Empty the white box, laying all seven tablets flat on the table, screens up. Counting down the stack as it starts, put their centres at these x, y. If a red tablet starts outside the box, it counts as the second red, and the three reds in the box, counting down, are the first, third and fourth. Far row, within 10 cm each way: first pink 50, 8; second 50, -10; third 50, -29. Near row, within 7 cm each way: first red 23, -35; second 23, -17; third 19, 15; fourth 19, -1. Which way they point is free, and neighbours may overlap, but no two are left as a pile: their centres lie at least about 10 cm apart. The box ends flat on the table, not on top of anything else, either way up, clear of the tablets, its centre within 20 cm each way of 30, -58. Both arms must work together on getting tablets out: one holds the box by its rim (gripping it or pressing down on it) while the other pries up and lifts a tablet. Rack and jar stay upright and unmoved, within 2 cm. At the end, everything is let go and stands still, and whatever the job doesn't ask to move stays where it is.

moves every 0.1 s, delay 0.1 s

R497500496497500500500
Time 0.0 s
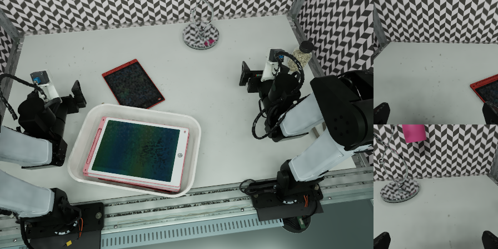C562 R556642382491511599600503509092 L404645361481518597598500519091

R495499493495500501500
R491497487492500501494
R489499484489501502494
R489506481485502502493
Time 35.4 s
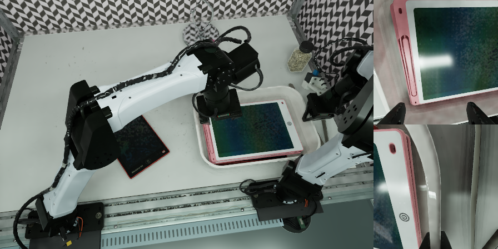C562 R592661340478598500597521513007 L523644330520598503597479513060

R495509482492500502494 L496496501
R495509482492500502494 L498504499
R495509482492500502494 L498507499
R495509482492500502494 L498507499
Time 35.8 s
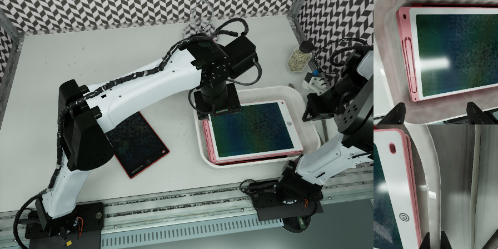C562 R592661340478598500597521513007 L522641331522597506597478513060

R495509482492500502494 L499506499
R495509483492500502494 L499505499
R495509482492500502494 L500505499
R495509483492500502494 L499505499
R495509482492500502494 L499505499
R495509482492500502494 L499505499
R495509482492500502494 L500505499
R495509482492500502494 L500505499
R495509483492500502494 L500519499498501505500
R495509482492500502494 L500533498497501509500
R495509482492500502494 L499546498495501513500
R495509482492500502494 L500558498494501516500
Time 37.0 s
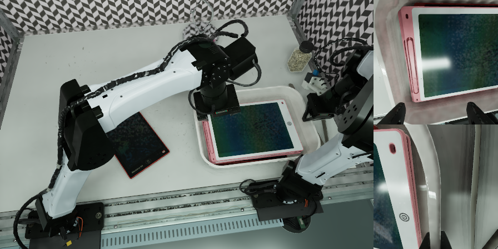C562 R592661340478598500597521513007 L522644331519598505597481514060

R495509482492500502494 L498555498495500514500
R495509482492500502494 L495545497496500511500
R495509482492500502494 L495534496498501508500
R495509482492500502494 L496533497499501507500
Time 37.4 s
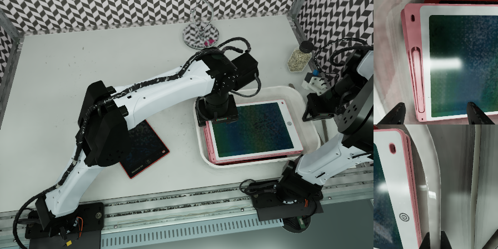C562 R592661340478598500597521513007 L521654332509600501598491515060

R495509482492500502494 L497536497499501508500
R495509483492500502494 L497538497498501508500
R495509482492500502494 L498537496498501506500
R495509483492500502494 L498535494497501504500
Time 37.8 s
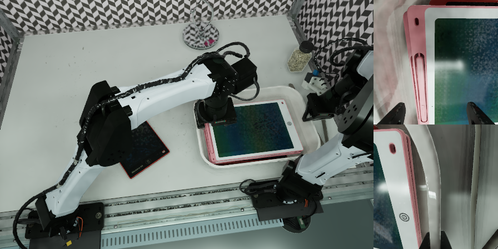C562 R592661340478598500597521513007 L520658332507600501599493515060

R495509483492500502494 L498532493497501502500
R495509482492500502494 L499526493497501500500
R495509482492500502494 L506518495498501498500
R495509483492500502494 L509511495498501497500
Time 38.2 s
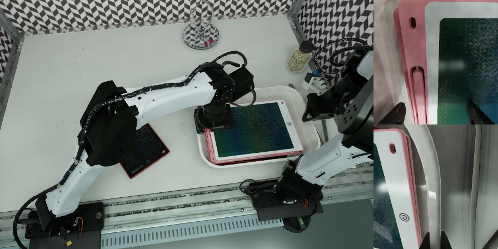C562 R592661340478598500597522513007 L520665332507600501599493515060

R495509483492500502494 L512510495498502497500
R495509483492500502494 L515511496498502496500
R495509483492500502494 L517511496498502496500
R495509483492500502494 L520511495498502496500
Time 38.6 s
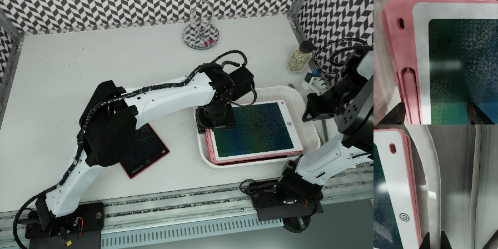C562 R592661340478598500597522513007 L522665332510600501598490515060

R495509483492500502494 L523511495499505496514
R495509483492500502494 L525513494499508497514
R495509483492500502494 L524515491499510498521
R495509483492500502494 L522517490498512500514
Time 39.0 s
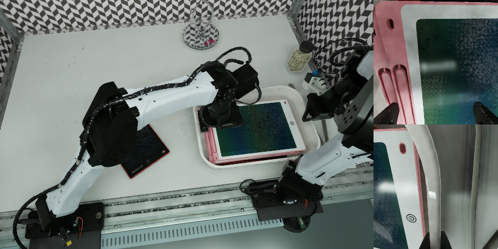C562 R592661340478598500597522513007 L526663333514599503598486513076

R495509483492500502494 L524515491499512498507
R495509483492500502494 L524514493499511496500
R495509483492500502494 L527512494500509494500
R495509483492500502494 L527512495501508493500
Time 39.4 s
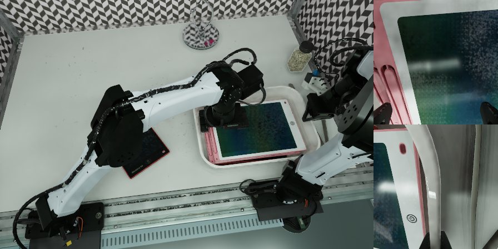C562 R592661340478598500597522513007 L528664332512599501599488507087

R495509483492500502494 L530511496501508492500
R495509483492500502494 L532509497502508490500
R495509483492500502494 L535508497502508489500
R495509483492500502494 L538507498502508488500
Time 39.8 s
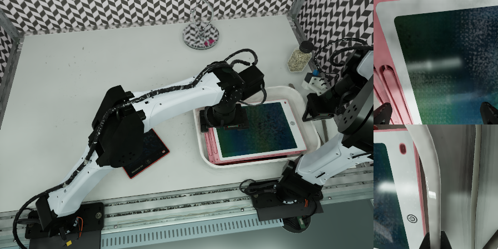C562 R592661340478598500597522513007 L528664332511599501599489505087

R495509483492500502494 L539506498502508488500
R495509483492500502494 L539506499502507488500
R495509483492500502494 L538506499502507487500
R495509483492500502494 L538506499503507487500
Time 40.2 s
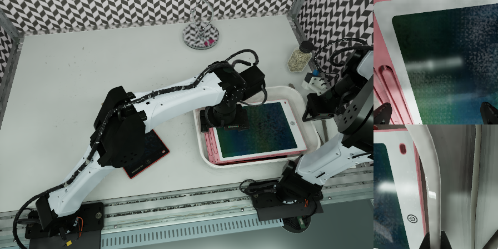C562 R592661340478598500597522513007 L528664331511599500599489504087

R495509483492500502494 L538506499503507487500
R495509483492500502494 L538506499503507487500
R495509483492500502494 L538506499503507487500
R495509483492500502494 L538506499503507487500
R495509483492500502494 L538506499503507487500
R495509483492500502494 L540497499505507485500
R495509483492500502494 L541487500507507484500
R495509483492500502494 L542478500509508482500
R495509483492500502494 L543469501511508480500
R495509483492500502494 L545459502513508478500
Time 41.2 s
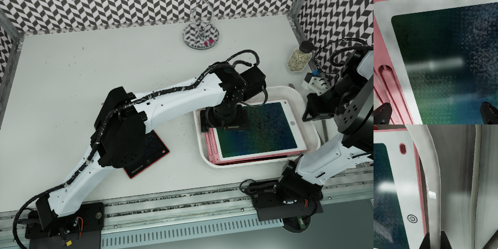C562 R592661340478598500597522513007 L528663331510599502599490503087

R495509483492500502494 L546451503514508477500
R495509483492500502494 L543457502516508479500
R495509483492500502494 L525474498516505489500
R495509482492500502494 L512491499516503496500
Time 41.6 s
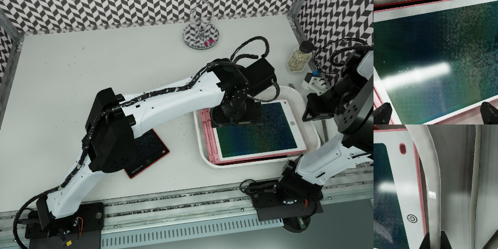C562 R592661340478598500597522513007 L538650332529595515596471495087

R495509483492500502494 L507501499517501500500
R495509483492500502494 L507501500517500500500
R495509483492500502494 L507497501518499499500
R495509483492500502494 L507493502519499498500
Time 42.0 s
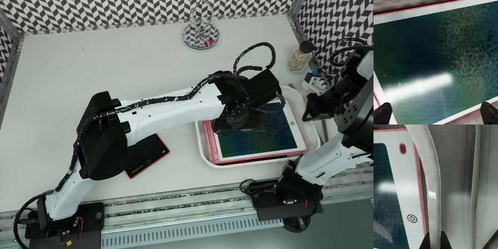C562 R592661340478598500597522513007 L538652330526593527597476491087

R495509483492500502494 L506491503519498498500
R495509483492500502494 L506492504519498498500
R495509483492500502494 L506493504519497499500
R495509483492500502494 L504495503519497500500
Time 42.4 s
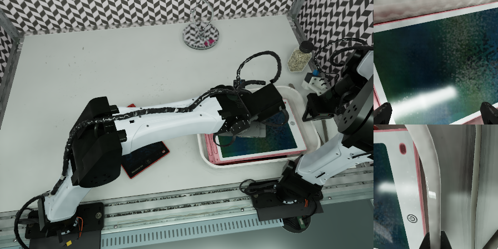C562 R592661340478598500597522513007 L538651329524588542597479488087

R495509483492500502494 L503496502519497500500
R495509483492500502494 L503492504513493495500
R495509483492500502494 L504486507507489490500
R495509483492500502494 L505481510503486486500
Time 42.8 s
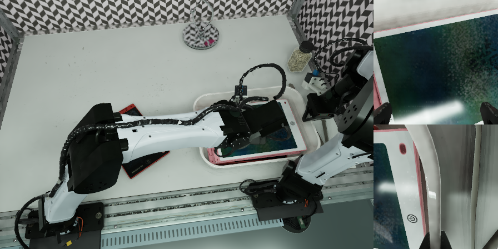C562 R592661340478598500597522513007 L538652329522583552598482489087

R495509483492500502494 L504480509501485485500
R495509482492500502494 L503482508500484484500
R495509483492500502494 L502484507499484484500
R495509483492500502494 L502484506499487484500
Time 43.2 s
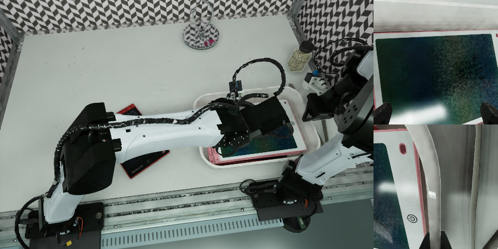C562 R592661340478598500597522513007 L539646330526579555594467503087

R495509483492500502494 L501483505500491485500
R495509483492500502494 L501482504500494485500
R495509483492500502494 L503480503500496485500
R495509483492500502494 L505480502500497484500
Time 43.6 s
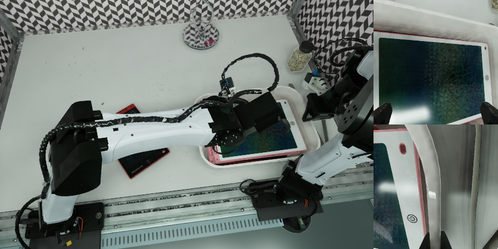C562 R592661340478598500597522513007 L537642331530576557589456511087

R495509483492500502494 L507481501500498484500
R495509483492500502494 L507483500499499484500
R495509482492500502494 L507483500499499484500
R495509483492500502494 L505485500499500483495
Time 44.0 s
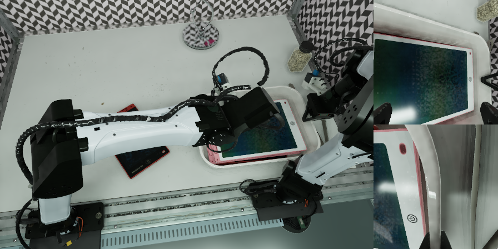C562 R592661340478598500597522513007 L537637331538572558582445514087

R495509483492500502494 L504487500499501482495
R495509483492500502494 L503488499498502481494
R495509483492500502494 L504488500499503480500
R495509483492500502494 L505487499499503479495
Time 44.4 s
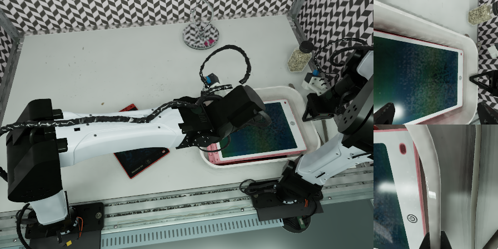C562 R592661340478598500597522513007 L534635331547567557574435516080

R495509483492500502494 L506487499499504478500
R495509483492500502494 L506487499500504478495
R495509483492500502494 L506487499500504478500
R495509483492500502494 L506487499500504478494
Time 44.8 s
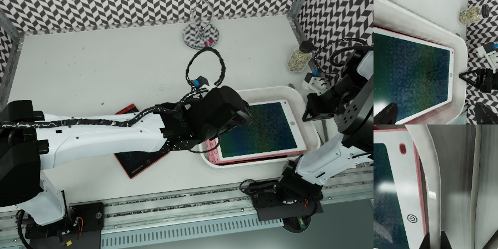C562 R592661340478598500597522513007 L531635331558560556563424516074

R495509483492500502494 L506486498500504478500
R495509483492500502494 L508486499501504482500
R495509483492500502494 L510485499501503487500
R495509483492500502494 L512485499502503490500
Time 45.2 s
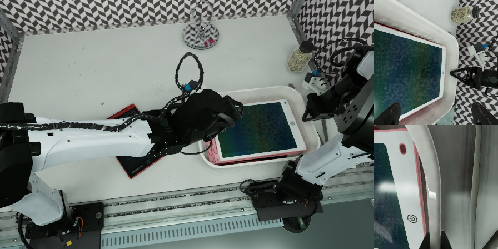C562 R592661340478598500597522513007 L530634331566552554553417516070

R495509483492500502494 L510488499502502493500
R495509483492500502494 L508491499502502494500
R495509483492500502494 L507493499501502495500
R495509483492500502494 L507493498501502495500
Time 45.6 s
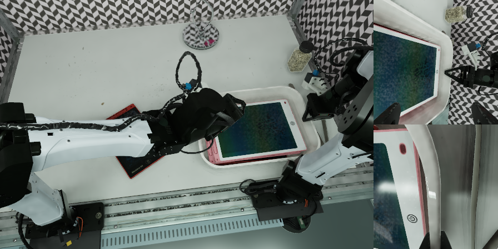C562 R592661340478598500597522513007 L531633331567550555551415515070

R495509482492500502494 L506494498501502496500
R495509483492500502494 L506494498501502496500
R495509483492500502494 L506494498501502496500
R495509483492500502494 L506494498501502496500
R495509483492500502494 L506494498502502496500
R495509483492500502494 L506494498502502496500
R495509483492500502494 L505495499501502497500
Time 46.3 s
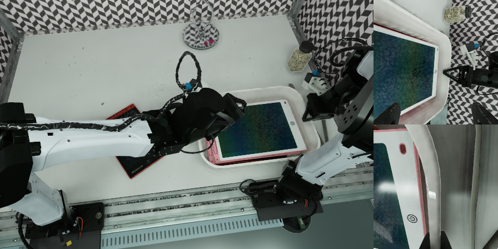C562 R592661340478598500597522513007 L532632331568549555550415515070

R495509483492500502494 L504497499501502498500
R495509483492500502494 L504498498501502498500
R495509483492500502494 L504498498501502498500
R495509482492500502494 L504498498
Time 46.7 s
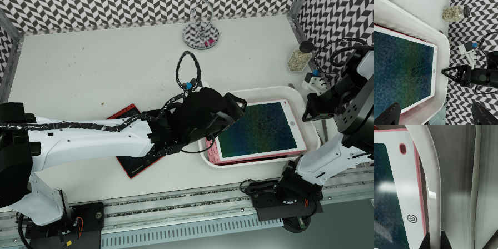C562 R592661340478598500597522513007 L532632331568549554549414515070

R495509483492500502494 L504497499
R495509483492500502494 L504498499
R495509483492500502494 L504498499
R495509483492500502494 L504497499
R495509483492500502494 L504498499
R495509483492500502494 L504498499
R495509483492500502494 L504497499
R495509483492500502494 L504506501501504496486
R495509482492500502494 L505515503501507494486
R495509483492500502494 L507524506501509493479
R495509483492500502494 L512527507501511491485
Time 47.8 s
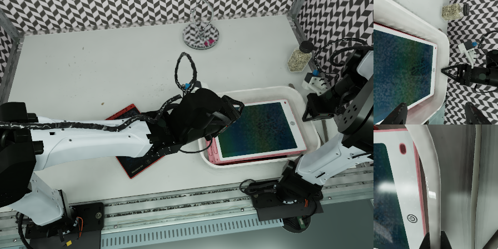C562 R592661340478598500597522513007 L531635332571547552546413515049

R495509483492500502494 L512522503502510492478
R495509483492500502494 L509516498503509494485
R495509483492500502494 L506507495504508495479
R495509483492500502494 L504503497505507495486
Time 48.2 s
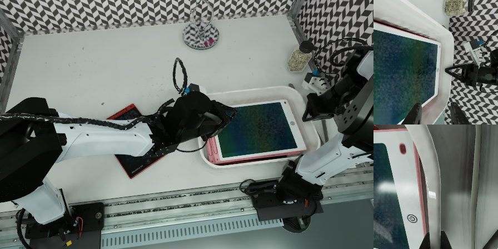C562 R592661340478598500597522513007 L532640333577543548542410513021

R495509483492500502494 L502506499505505496479
R495509483492500502494 L500508499505505497485
R495509483492500502494 L501506499504504497500
R495509482492500502494 L502504499504504498500
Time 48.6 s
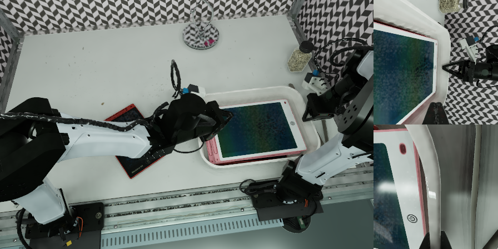C562 R592661340478598500597522513007 L531641333579540547540409510000

R495509483492500502494 L502485500505503496500
R495509483492500502494 L500467500506503494500
R495509483492500502494 L490450499506503493500
R495509483492500502494 L481437498506502493500
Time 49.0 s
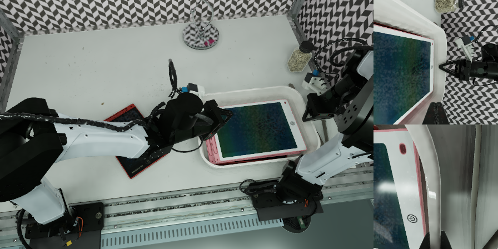C562 R592661340478598500597522513007 L530637333581536547537407508000

R495509483492500502494 L474436496505502494500
R495509483492500502494 L473445494504503497500
R495509482492500502494 L483473495502503501500
R495509483492500502494 L494495496500504504500
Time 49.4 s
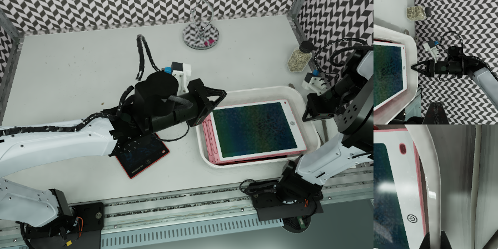C562 R592661340478598500597522513007 L520612332583524550526403503000

R495509483492500502494 L503508497500504505500
R495509483492500502494 L505508498500504504500
R495509483492500502494 L506503500502503502500
R495509483492500502494 L506501501502502501500
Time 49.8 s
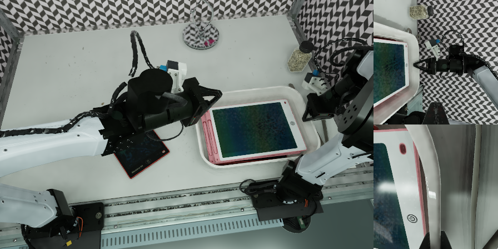C562 R592661340478598500597522513007 L519614331583528548529404505000

R495509483492500502494 L506500501503502501500
R495509483492500502494 L506500501503502501500
R495509483492500502494 L506500501503502501500
R495509483492500502494 L506500501502502501500
R495509483492500502494 L506500501502502501500
R495509483492500502494 L506500501
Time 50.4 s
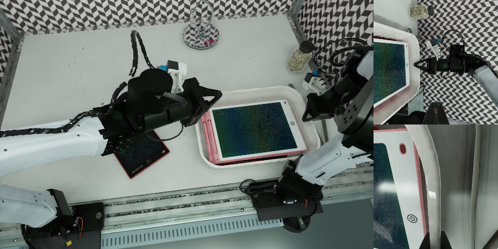C562 R592661340478598500597522513007 L519614331583528548529405504000

R495509483492500502494 L506501501
R495509483492500502494 L506501501
R495509483492500502494 L504502500
R495509483492500502494 L503501500
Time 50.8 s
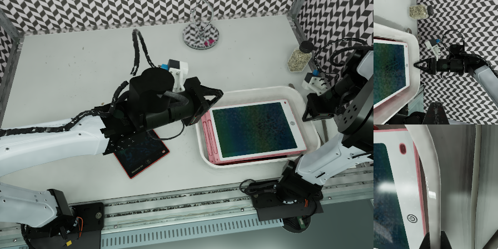C562 R592661340478598500597522513007 L520614332583528548530405504000

R495509482492500502494 L503501500
R495509483492500502494 L503501500
R495509483492500502494 L503501500
R495509483492500502494 L503501500
R495509482492500502494 L503500500
R495509483492500502494 L502499500
R495509483492500502494 L502498500
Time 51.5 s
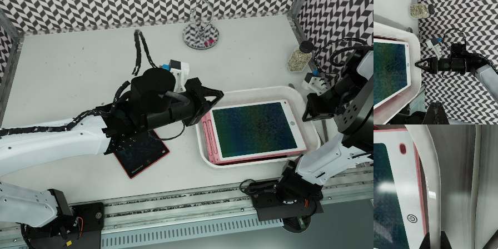C562 R592661340478598500597522513007 L521615331583529547531405503000

R495509483492500502494 L501498500
R495509483492500502494 L501498500
R495509483492500502494 L500504500499501504514
R495509483492500502494 L498511500497502509509
R495509483492500502494 L497520499494504515516
R495509483492500502494 L495529499492505521508
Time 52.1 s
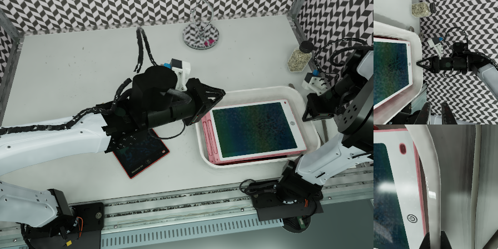C562 R592661340478598500597522513007 L521615332583533545535407504013

R495509483492500502494 L494537498490505525517
R495509483492500502494 L493541496489505528512
R495509483492500502494 L492542494489506529518
R495509483492500502494 L490542494489506530512
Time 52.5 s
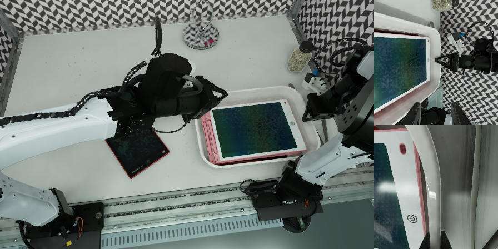C562 R592661340478598500597522513007 L521621332577551539552415509032

R495509483492500502494 L490540494488506530518
R495509483492500502494 L489539494488505530512
R495509483492500502494 L489537493488505530512
R495509483492500502494 L488537492488505531507
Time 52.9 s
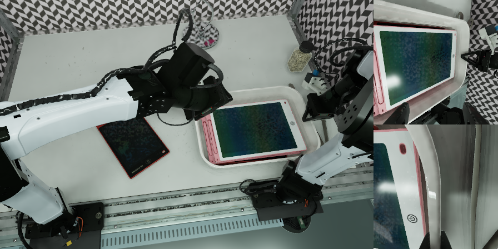C562 R592661340478598500597522513007 L523629333561574527574434513055

R495509483492500502494 L487530492491503524500
R495509483492500502494 L485528491491503523500
R495509483492500502494 L485525491492503523500
R495509483492500502494 L490521494493503521500
